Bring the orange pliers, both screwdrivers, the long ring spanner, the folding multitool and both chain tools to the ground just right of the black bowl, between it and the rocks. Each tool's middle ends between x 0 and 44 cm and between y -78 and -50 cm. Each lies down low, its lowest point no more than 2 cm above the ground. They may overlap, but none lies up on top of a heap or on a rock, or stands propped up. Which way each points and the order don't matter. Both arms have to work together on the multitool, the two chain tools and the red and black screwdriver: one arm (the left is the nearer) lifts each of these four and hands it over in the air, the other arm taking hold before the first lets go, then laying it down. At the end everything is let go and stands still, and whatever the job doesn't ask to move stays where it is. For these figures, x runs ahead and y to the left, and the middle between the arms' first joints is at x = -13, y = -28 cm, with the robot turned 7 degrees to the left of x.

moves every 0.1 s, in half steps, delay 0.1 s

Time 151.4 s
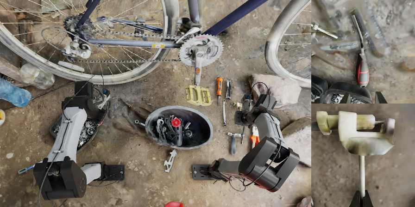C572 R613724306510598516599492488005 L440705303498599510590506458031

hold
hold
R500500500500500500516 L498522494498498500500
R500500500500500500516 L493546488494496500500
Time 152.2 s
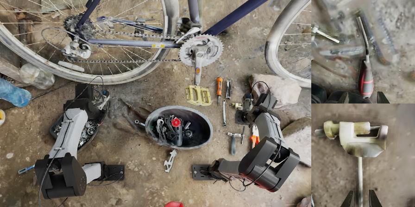C572 R614723306510598517599492488020 L438713303497599512591507460036

R498504494 L501560480490500499500
R498504494 L501554480488500499500
R498504494 L500550476486500499500
R498504494 L501548480490500499500
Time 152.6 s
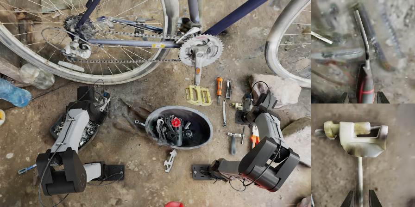C572 R614723306510598517599492488020 L438717303497599512592507460036

R498504494 L501552480490500499500
R498504494 L502552476488500499500
R498504494 L502544476488500499500
R498504494 L503532482490502499500
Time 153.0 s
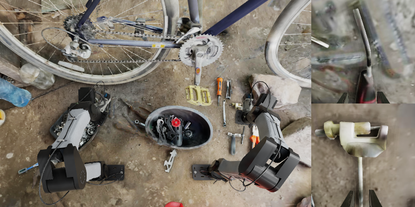C572 R613723306510598517599492488020 L438721303497599512592507461036

R498504494 L503522488494502500500
R498504494 L503516492
R498504494 L504514494496502500500
R498504494 L504514494496502500464
R498504494 L504514494496502500464
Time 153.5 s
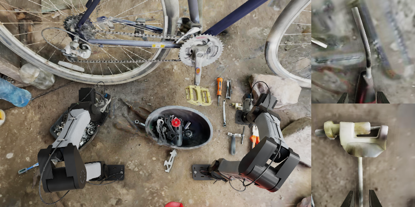C572 R613723306510598517599492488020 L438721303497599512592507461022

R498504494 L504514494496502500478
R498504496 L504514494496502500478
R500502496 L502514494496502500478
L502514494
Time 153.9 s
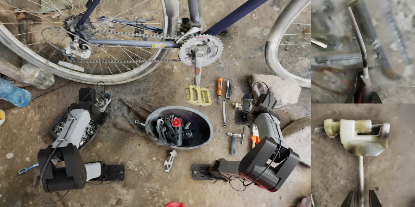C572 R613724306510598517599492488020 L438721304497599512592507461022

L502514494
L503514492
L504514494
L501514490
L501514490
L501514490
L501514490
L501514490
L503514490
L503512490
L501512490
L499512490
L511496507
L520480525
R505466508504500498500 L522438537502500500490
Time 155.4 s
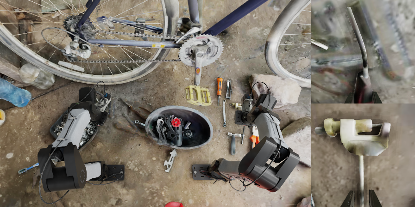C572 R613724306510598517599492488020 L439721304498600510591506460022

R509432513508500495500 L521396547512498501490
R493394520516502499500 L529380540517494491490
R482368533526504502500 L538378528519490483490
R460380527529506512500 L549416509514488473490
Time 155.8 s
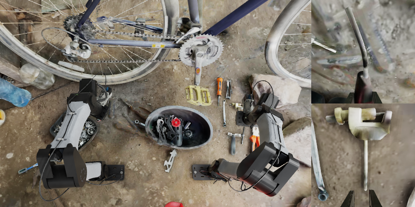C572 R611714303508599514599494487020 L442707308500599510592504461022

R443404522529506520500 L558454498510488469490
R433420516528508526500 L563480488504488466490
R449438519523506521500 L549486487502490474490
R443446516522506525500 L549484489504490472490
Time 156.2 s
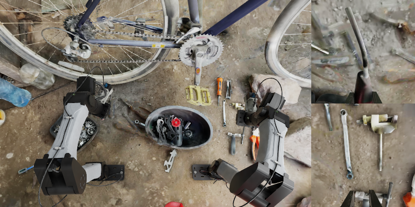C572 R602703301498597522599505484020 L449703307513598514594492466022

R432452506518506529500 L554480494506490470490
R418452497518508535500 L560476500510488465490
R438462504516506527500 L548480499508492473490
R434462502516506529505 L550480493504492472490
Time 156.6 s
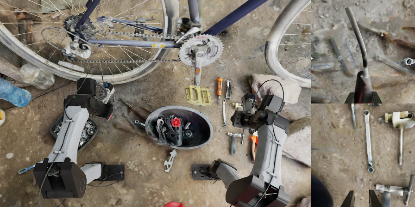C572 R593697300488595529597518481020 L454701307525595518594481471022

R424462499514506531505 L553478490502492470490
R414452498516506535500 L561476488502490464490
R410448500518506537507 L563472488501490462490
R408448500517506541507 L565470486501490460490
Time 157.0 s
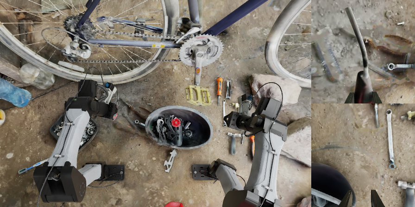C572 R582691299476591535593531482028 L461700307536591520592469475022

R406450496513506543500 L563468486501490460490
R406450500513504545507 L565464482499490458490
R404448502513504545507 L567462482497492456490
R412452506513502543500 L563462482497492460490
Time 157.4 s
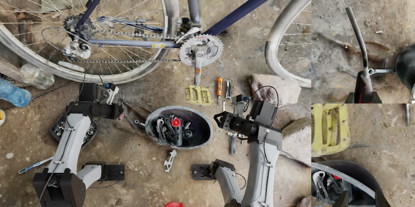C572 R569684298462582542586548484037 L469696306551583524586453480022

R412454502511500545507 L565460482495492456490
R408460496505498550506 L567454480495492454490
R421468493501496544500 L559460480495494460490
R419468489499494548506 L561456476493496456490
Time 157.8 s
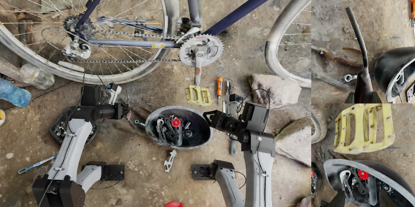C572 R557678299447570547576565489043 L477692305564572528577438483022

R413468492499490550506 L565450476491496451490
R405468486498486556509 L570444473488498445490
R405470482494484559506 L570440469484500441490
R408474478488482559509 L568442465478504441490
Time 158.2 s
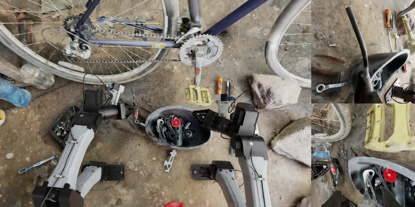C572 R544674299429553547559580499054 L486686305578554531560422483022

R412476474484480559506 L564444462474508442490
R418474471482478557500 L557446458472512444490
R424474467478478556500 L553448454468516446490
R430482467471476552500 L549460453459520449490
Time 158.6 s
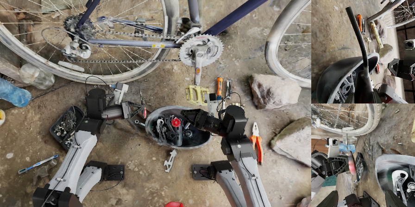C572 R531669298413529540535594507060 L495678304591531527536408484022

R434494466465476546500 L545474455451522453490
R442496470465480542500 L537478453449524461490
R448494471464486538500 L531480452450526467490
R446492475468490528500 L523480456456522475490
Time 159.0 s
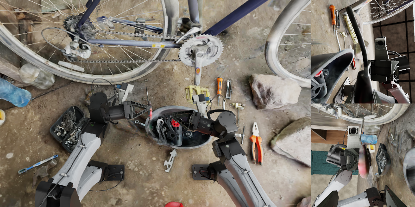C572 R521666294404509528510599505060 L501671300598510516512401490022

R447496483471494520500 L520486463461520481490
R462500497479500511500 L512498473465514490490
R474492508490504507500 L509504479470512494490
R481482513498506504500 L507502484480508497490
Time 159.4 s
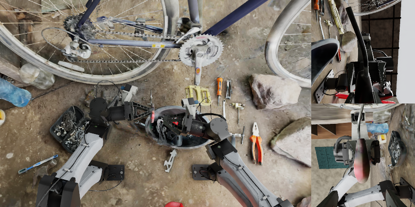C572 R514665290403504522503600495060 L503668297600503509503400501022

R481474513504506504500 L507502486486508497490
R481466513508504505500 L507502487490506499490
R485460515510504505500 L507504489490506499490
R491466511508502503500 L505504492494504498490
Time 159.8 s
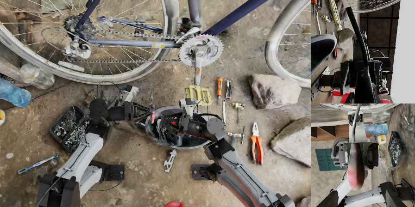C572 R512666291403504523503600494060 L503667296600502507501400505022

R494472504506500504500 L502502496496502500490
R496480500506498502500 L500502498498500500490
R498484498504496502500 L500500500500498500490
R498484498504496502500
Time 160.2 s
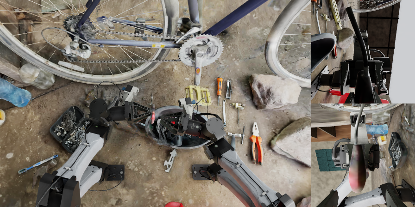C572 R512666291403505524503600494060 L503667296600502507501400506022

R498482500504498502500
R498482498504496502500
R498482500506498504500
R498480498506498504500
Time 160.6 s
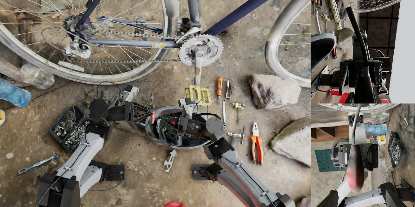C572 R512666291403505523504600493060 L503667296600502507501400506022

R498480500506498504500
R498482500506498502500
R498482500506498502500
R498482500506498504500
R498480500506498504500
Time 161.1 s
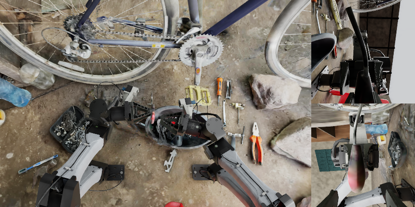C572 R512666291403505523503600493060 L503667296600502507501400506022

R498482500506498504500
R498484500
R498484500
R498484500
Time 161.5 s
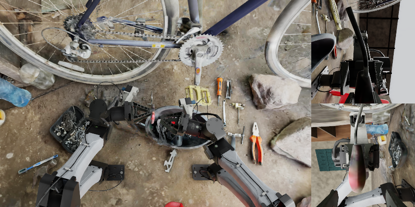C572 R512666291403504523503600494060 L503667296600501508501400505022

R498486500
R498486500
R498486500
R498486500
R498486500
R498486500
R498486500
R498486500
R498490500
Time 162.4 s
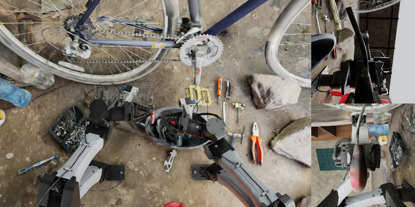C572 R512665291403503523502600495060 L503667296600501508501400505022

R498490500
R498490502
R498490502
R498490502
R498490502
R498490502
R498490502
R500490502
R500490502
R500490500
R498492500
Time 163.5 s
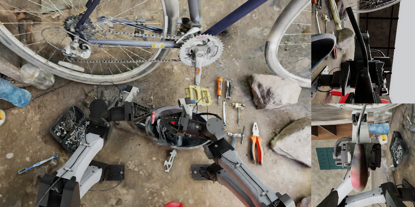C572 R512665291403503522502600495060 L503667296600501508501400505022

R498492500
R482480505502502502500
R467470512504506502500
R457472511504506502500
R461482515502508502500
R471492514502510502500
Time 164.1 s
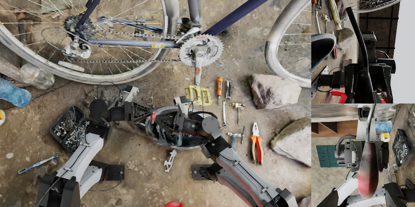C572 R506662290402502520502600497060 L503667296600501508501400505022

R477494514502510500500
R479494511500508500500
R481492511502508502500
R487494509502506502500
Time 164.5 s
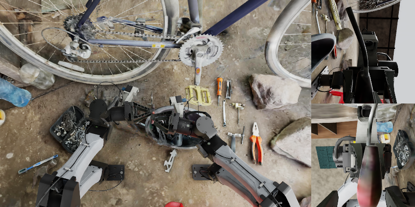C572 R502662291402502521502600497060 L503667296600501508501400505022

R494500506500504500500
R500504502498502498500
R502506500
R502504500
R502504500
R502504500
R502504502
R502504502
R502504500
R502504500
R502504500
R502504500
R502504500
R502504500
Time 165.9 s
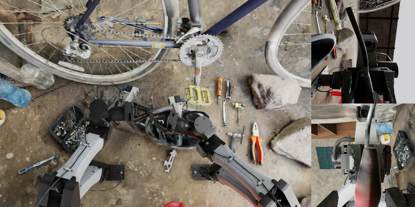C572 R502663291402503522502600496060 L503667296600501508501400505022

hold
hold
R502510500498500498494
R502516500498500496495
R502520500
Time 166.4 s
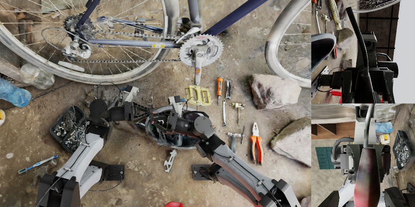C572 R502663291402503522503600496055 L503667296600501508501400505022

R502522500496500496493
R502524500496500496492
R500516502498500496490
R500508504498500498494
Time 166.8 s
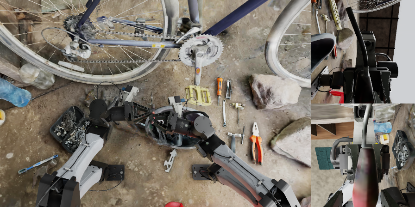C572 R502663291402504522503600496045 L503667296600501508501400505022

R500508502498500498460
R498508502500500498460
R498504502500500500474
R500504504500500500474
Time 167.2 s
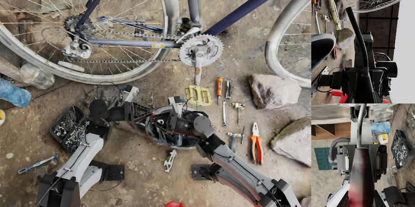C572 R501664291402505522504600495026 L503667296600501508501400505022

R500504504500500500474
R500504502
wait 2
R498504502
hold
R500504502
R500504504
R500504502
R498504502
R498504502
R498504502
R498504502
R500504502
L500500500500500500527
L500500500500500500527
L500500500500500500522
R500506500
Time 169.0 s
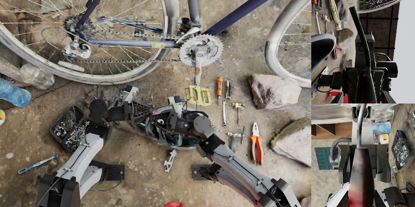C572 R501664291402504522503600495026 L503667296600501508501400505048

R500504500
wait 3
R522508497 L480496493502502500500
R542512493498500498490 L461494489504502500500
R564500500505504492490 L439494490502494500500
R570476503517504485490 L427498495500484500500
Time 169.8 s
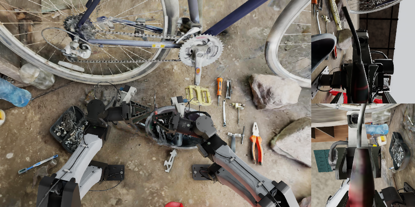C572 R507667293403508525506599491026 L498667296599501510501400505048

R570476503522506476490 L430498503500472500500
R562472504528504472490 L438496508500462500500
R562468504534506468490 L439494514502456500500
R567472506536510464490 L433492524502450500500
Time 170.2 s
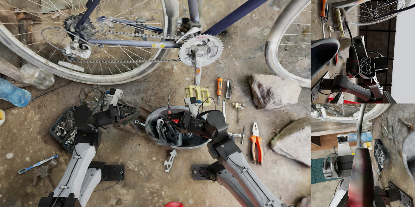C572 R519671294409527531524596487026 L488666296596501527500400506048

R572472497535510460490 L440496528500454500500
R576472495535510458490 L449498523500460500500
R580470493535510456490 L461500519500470500500
R584470492535510454490 L467502514500476500500
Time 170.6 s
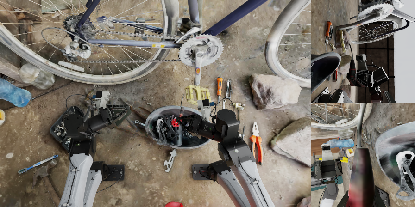C572 R532673291419546537545588487026 L481665298589501545499400505048

R556470498532504466490 L477504512500484500500
R558472500532504464490 L487502509500492500500
R570482491523506458490 L495500508500498500500
R558480496522506466490 L495500508
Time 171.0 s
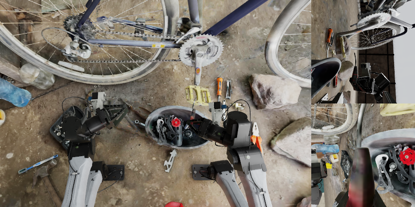C572 R542674289432559543560579487026 L480665298587502549499400505048

R558484504520504465490 L495498508
R568498502509504461490 L494496506
R558496502508504467490 L494494506
R564496504510502463490 L494494506
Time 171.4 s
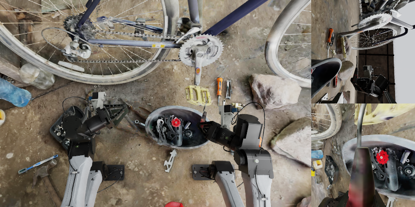C572 R552675288445569547572568485026 L480665299587502549499400506048

R574498497507502459490 L494494506
R562496498510502465490 L494494504
R564500498508498463490 L494494504
R572508491501498460490 L494494504
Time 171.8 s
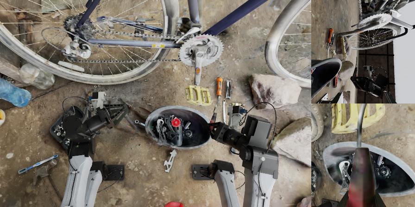C572 R562677287458577548581556481026 L479665299587502549499400506048

R564506494502498464490 L494494504
R558520492496494468490 L494494504
R555534484490492471490 L494494504
R561550480484492471490 L494494504
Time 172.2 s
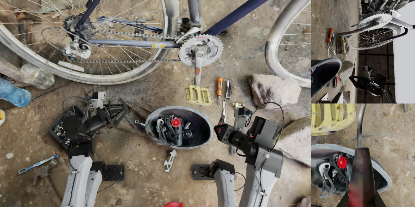C572 R572682286471585545588542477026 L479665299587502549499400506048

R543540481487492479490 L496494504
R539552481485488479490 L498494504
R543560485484486477490 L498494502
R551570487480486475490 L498494502
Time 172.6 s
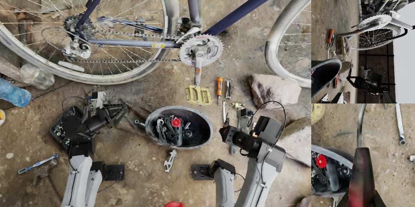C572 R579689284480590538593530477026 L479665299587502550499400506048

R545578483478484477490 L498494502
R537584480479482481490 L498494502
R530586476477482483490 L500494502
R520586475479480485490 L500494502
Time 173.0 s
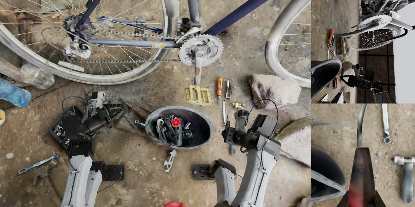C572 R585703283486596525596519481026 L479665299587502550499400506048

R510584475481480487490 L500494500
R504568476485484491490 L500494500
R501558480487488493490 L500494500
R497550484492490495490 L500494500
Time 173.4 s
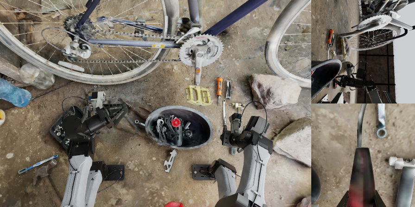C572 R587715280490598518598513486026 L479665299587502550499400506048

R495540484492492497490 L500494500
R493534486496496502490 L500494500
R492530495500500506490 L500494500
R490522495498502506490 L500494500
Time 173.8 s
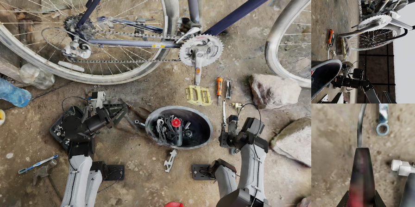C572 R587721280491598517599511488026 L479665299587502550499400506048

R488520495498500506490 L500494500
R490518497 L500494500
R490518495498502506490 L500494500
R492508497500500506490 L500494500
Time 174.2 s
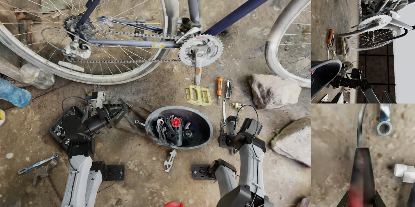C572 R587724279491598516599511488026 L479665299587502550499400506048

R494498502504500504490 L500496500
R496492506506500504490
R496490506506500502490
R496490506506500502490
R496490506
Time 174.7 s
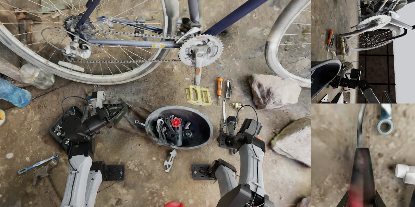C572 R587724279491598516599511488026 L479665299587502550499400505048

R494492506
R494492506
R496494504
R496494504
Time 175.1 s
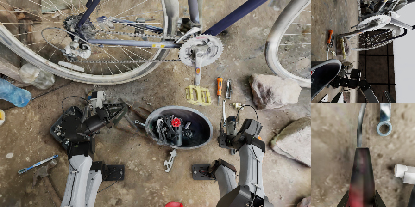C572 R587724280491598517599512488026 L479665299587502550499400505048

R496494504
R496494504
R496494504
R494494504
R496494504
R496496502
R496496502
R496496502
R496496502
R496496502
R498496502
R498496502
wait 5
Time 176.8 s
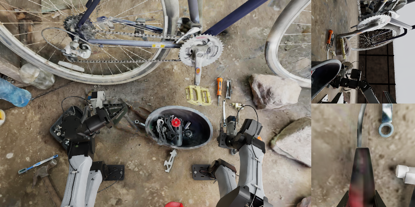C572 R587724280490598518599512488026 L479665299587502550499400505048

hold
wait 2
R502498502500500500515
R502498502500500500515
R502498502500500500513
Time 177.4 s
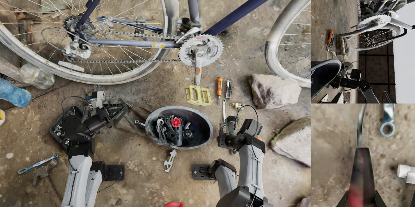C572 R586723280489598518598513488039 L479665299587502550499400505048

hold
hold
hold
hold
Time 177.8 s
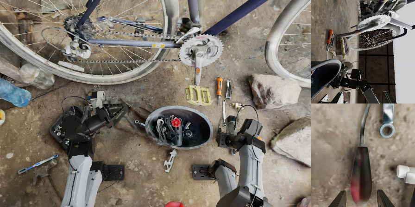C572 R586723280490598519598513488040 L479665299587502550499400505048

hold
R502472504502500498500
R505444508506500496500
R511414513510500493500
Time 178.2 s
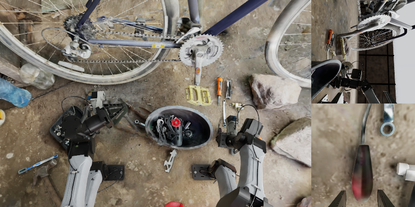C572 R586719279489598517598513488040 L479665299587502550499400505048

R515400511510498493500
R525396510504498498500
R533398514498498500500
R537402520
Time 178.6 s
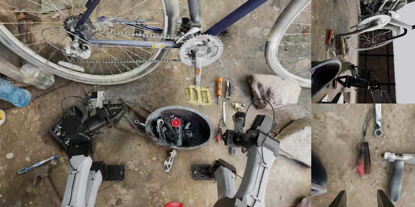C572 R589701281490598518598513486040 L479665299587502550499400505048

R537406520502494502500
R533418518504494500500
R527432516504492500500
R521454511502494498500
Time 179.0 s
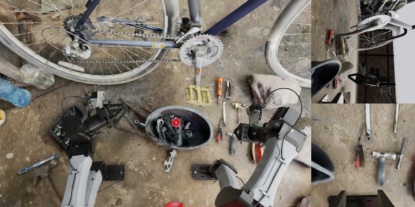C572 R595686284489598518598514487040 L479665299587502550499400505048

R516468507
R508490503
R504508504
R500512500
